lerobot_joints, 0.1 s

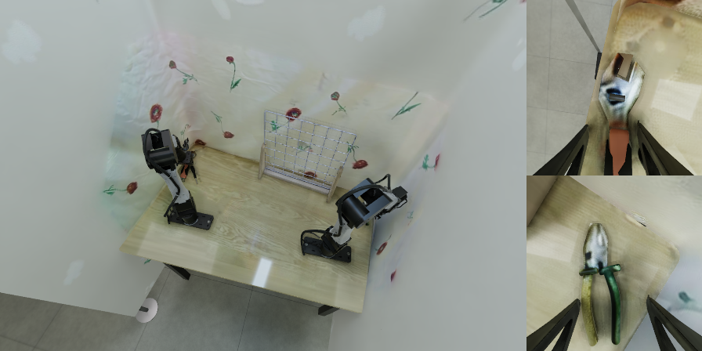R joints -47 85 41 -36 -18 -68, 214 -456 29, 35 10 -93, 40 -92 5, 84. L joints 31 98 50 -25 8 22, 300 470 15, 33 5 -94, 15 -99 0, 59. Camera -369 -120 989, 57 13 -81, 23 -97 0
{"right_j1.pos": -46.5, "right_j2.pos": 84.7, "right_j3.pos": 40.8, "right_j4.pos": -36.3, "right_j5.pos": -18.5, "right_j6.pos": -68.3, "right_grip.pos": 91, "left_j1.pos": 31.2, "left_j2.pos": 97.6, "left_j3.pos": 50.4, "left_j4.pos": -25.1, "left_j5.pos": 7.7, "left_j6.pos": 21.7, "left_grip.pos": 64}

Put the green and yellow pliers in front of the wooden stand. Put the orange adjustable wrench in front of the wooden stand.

{"right_j1.pos": -45.6, "right_j2.pos": 86.2, "right_j3.pos": 38.6, "right_j4.pos": -36.0, "right_j5.pos": -17.7, "right_j6.pos": -66.9, "right_grip.pos": 92, "left_j1.pos": 30.6, "left_j2.pos": 97.7, "left_j3.pos": 49.9, "left_j4.pos": -24.9, "left_j5.pos": 7.6, "left_j6.pos": 20.6, "left_grip.pos": 63}
